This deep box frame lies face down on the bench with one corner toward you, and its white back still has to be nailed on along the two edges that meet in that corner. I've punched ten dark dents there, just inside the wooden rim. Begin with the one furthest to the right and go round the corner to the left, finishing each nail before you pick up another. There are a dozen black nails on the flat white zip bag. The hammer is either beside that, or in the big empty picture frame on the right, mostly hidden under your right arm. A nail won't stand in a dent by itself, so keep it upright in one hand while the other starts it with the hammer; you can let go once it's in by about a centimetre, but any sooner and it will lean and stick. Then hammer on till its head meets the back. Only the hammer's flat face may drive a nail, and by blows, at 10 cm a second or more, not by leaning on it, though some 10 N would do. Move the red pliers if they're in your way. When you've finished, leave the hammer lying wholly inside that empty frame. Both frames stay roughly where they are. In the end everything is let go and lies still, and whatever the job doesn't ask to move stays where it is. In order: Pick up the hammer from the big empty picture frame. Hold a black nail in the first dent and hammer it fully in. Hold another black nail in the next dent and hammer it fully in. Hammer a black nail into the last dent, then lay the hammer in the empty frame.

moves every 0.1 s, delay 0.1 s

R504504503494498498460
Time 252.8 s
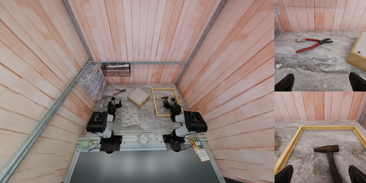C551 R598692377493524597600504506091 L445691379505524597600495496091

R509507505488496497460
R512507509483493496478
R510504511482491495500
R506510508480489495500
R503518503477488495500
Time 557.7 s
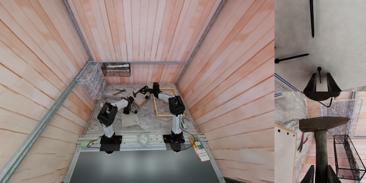C551 R513668396401513510488401509021 L476714349492600501481500402017

R500516500 L499503502
R500514500 L499503502
R500510500 L499503502
R500504500 L499503502
L499503502
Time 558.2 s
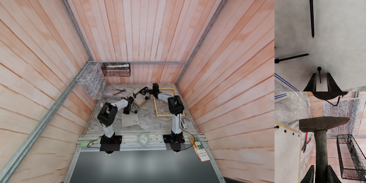C551 R513673396402515510486402512021 L476714349492600501481500402017

R500496500 L499503502
R500496500 L499503502
R500497500 L499503502
R500497499 L499503502
R500497499 L499503502
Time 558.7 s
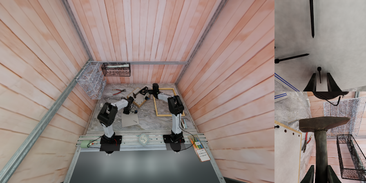C551 R513673396402515510486402512021 L476714349492600501481500402017

R500498499 L499503502
R500498499 L499503502
R500498500 L499503502
R500498499 L499503502
R500499499500499502490 L499503502
R500501499499499504490 L499503502
R500516499499499503490 L499503502
R500531499 L499503502
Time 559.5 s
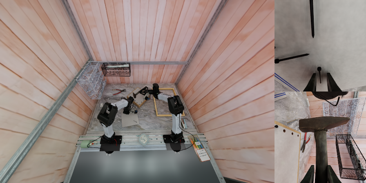C551 R513672396401513511488401511021 L476714349492600501481500402017

R500546500 L499503502
R500554500 L499503502
R500553500 L499503502
R500547500 L499503502
R500544500 L499503502
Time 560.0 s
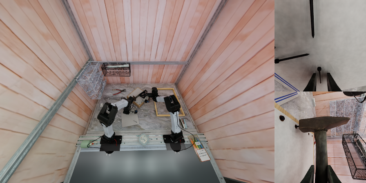C551 R513687395401511509490401510021 L476714349492600501481500402017

R501559500 L499503502
R502573501495502497490 L499503502
R503572501491503495490 L499503502
R504547501488505493490 L499503502
R504524501484506491490 L499503502
